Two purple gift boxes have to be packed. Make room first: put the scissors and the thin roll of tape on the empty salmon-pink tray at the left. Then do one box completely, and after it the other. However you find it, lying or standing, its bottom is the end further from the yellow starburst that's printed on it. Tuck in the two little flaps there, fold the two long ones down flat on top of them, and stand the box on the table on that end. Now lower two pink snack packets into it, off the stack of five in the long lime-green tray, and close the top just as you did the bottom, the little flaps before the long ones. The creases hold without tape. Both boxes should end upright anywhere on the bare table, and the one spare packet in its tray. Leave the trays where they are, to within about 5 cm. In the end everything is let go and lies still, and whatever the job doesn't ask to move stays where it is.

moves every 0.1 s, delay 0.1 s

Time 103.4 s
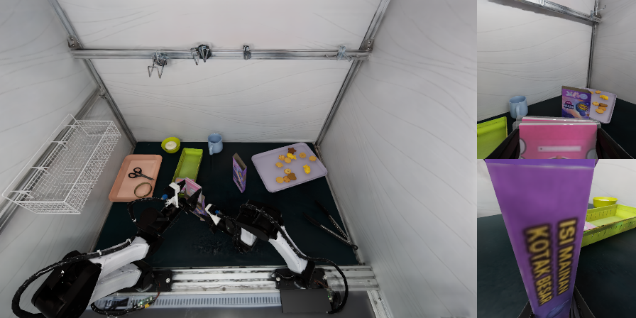C551 R463721349416513553554500584026 L462670355556483581582501443072

L494484496507498496500
L494483496507498496500
L494483496507498496500
L494483496507498496500
L494484496507498496500
L495485497506498496500
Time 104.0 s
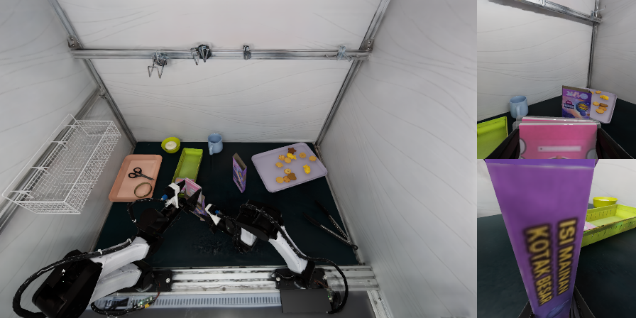C551 R463721349416513553554500584026 L461669354556482581582501443072

L497490498504499497500
L498494499
hold
hold
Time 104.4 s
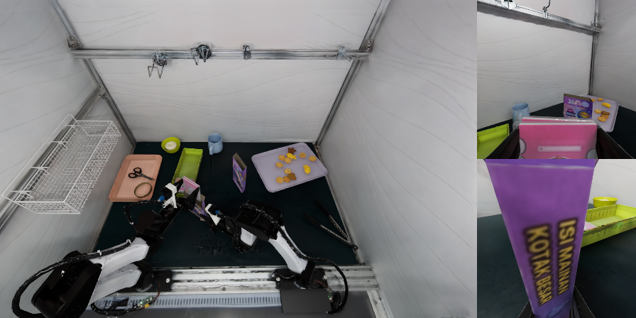C551 R463721349416513553554500584026 L460666354554476581583502445072

L501503500
L501503501
L501503501
L501502501
L501502501
L501502501
L501502501
L501502501
L500502500501500500500
L500501499503500499500
L500506499
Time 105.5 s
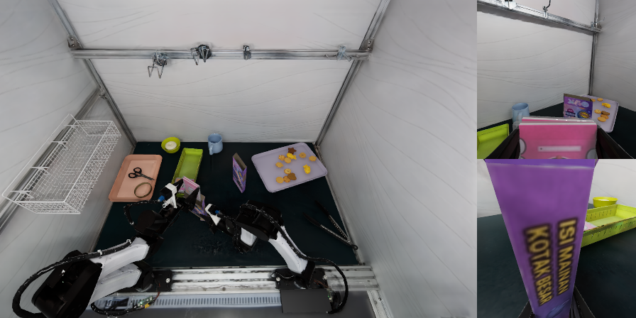C551 R463721349416513553554500584026 L460666354554476581583501445072

L500509499502500500500
L499510498
L499508498502500500500
L499508498
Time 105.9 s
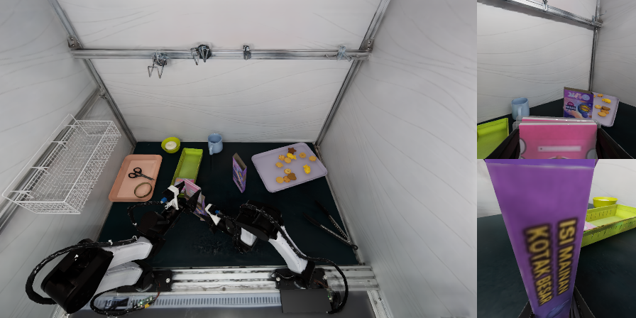C551 R463721349416513553554500584026 L460672354554479581583501445072

L499507498502500500500
L499502498
L499500498502500500500
L499500498
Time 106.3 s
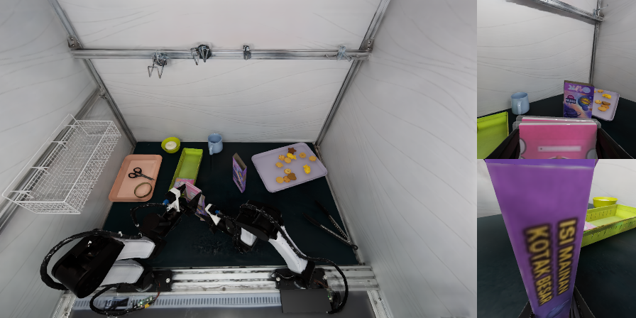C551 R463721349416513553554500584026 L460676355554481582583501445072

L499504499500500501500
L500507499
L500507499499500502500
L500507500
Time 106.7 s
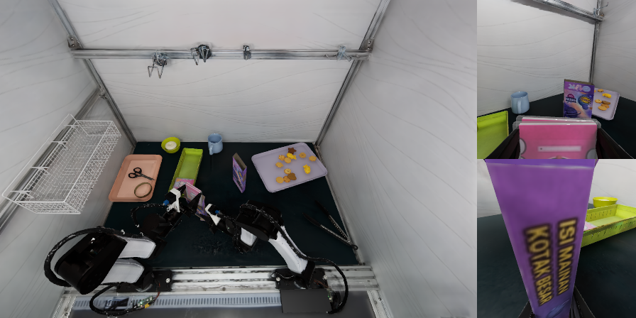C551 R463721349416513553554500584026 L460677354554481582583501445072

L500504499
L500502499
hold
L499498499
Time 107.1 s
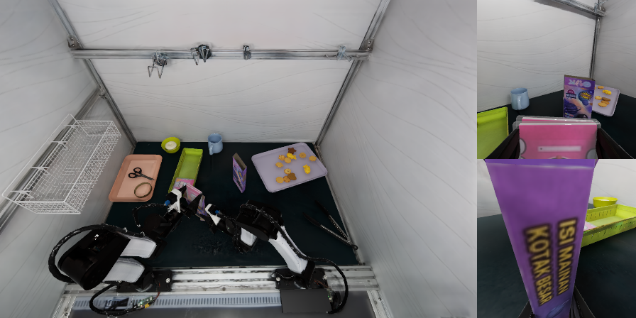C551 R463721349416513553554500584026 L461680355555484582583501445072

L499498499
L499498499
hold
hold
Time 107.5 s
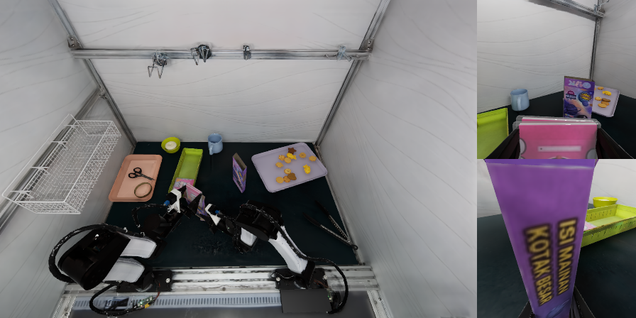C551 R463721349416513553554500584026 L460679354555483582583501445072

hold
hold
hold
hold
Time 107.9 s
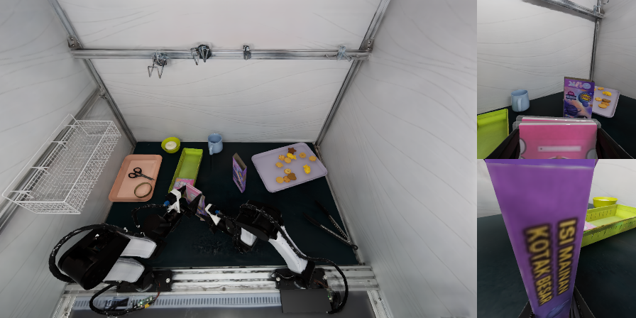C551 R463721349416513553554500584026 L460679354555482582583501445072

L501515500494501503500
L501529501489500507500
L501536500484501509500
L501538499481501511500
L500529498483500510500
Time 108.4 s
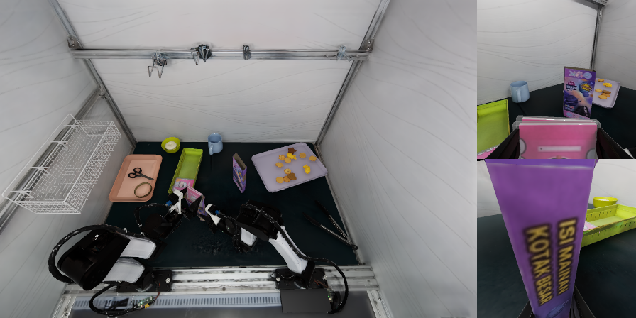C551 R463721349416513553553499585026 L460684354555490583583501445072

L499529499481500511500
L499529499480500511500
L499530498480500512500
L499530497479500512500
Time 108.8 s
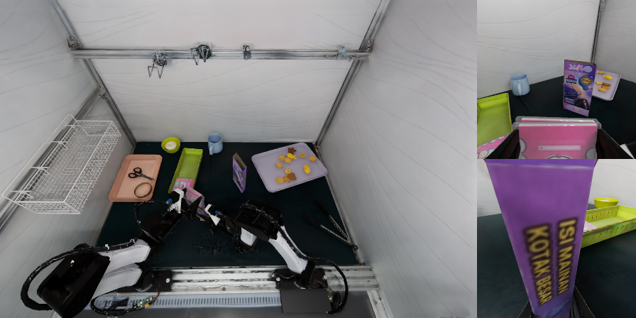C551 R463721349416513552553499585026 L460684354555498583583502445072

L498530496479500512500
L497531495478500513500
L496531494477500514500
L496530493476500515500
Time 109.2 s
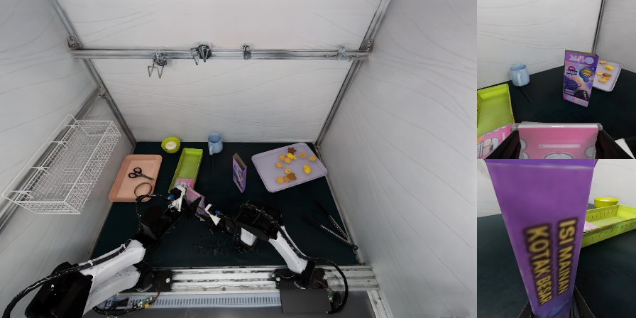C551 R463721349416513552553499585026 L460685354555512583583501445072

L495527492476500515500
L494527490475499516500
L492527489475499517500
L491527488473499518500
